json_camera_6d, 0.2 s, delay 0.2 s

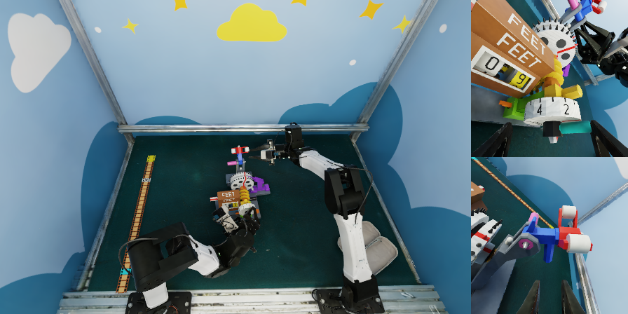R 67 -13 979, -99 9 13, -10 -99 -9, 24. L 36 214 874, 26 -52 81, 62 -56 -56, 83. Camera 906, 2 -63 -78
{"right": {"position": [0.067, -0.013, 0.979], "rotation": [-0.117, 0.097, -0.988, -0.100, -0.991, -0.085], "gripper": 0.024}, "left": {"position": [0.036, 0.214, 0.874], "rotation": [-0.742, -0.647, -0.175, 0.616, -0.556, -0.558], "gripper": 0.083}}

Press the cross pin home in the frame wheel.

{"right": {"position": [0.066, -0.011, 0.981], "rotation": [-0.118, 0.090, -0.989, -0.102, -0.992, -0.078], "gripper": 0.024}, "left": {"position": [0.044, 0.207, 0.885], "rotation": [-0.731, -0.658, -0.180, 0.627, -0.545, -0.556], "gripper": 0.084}}
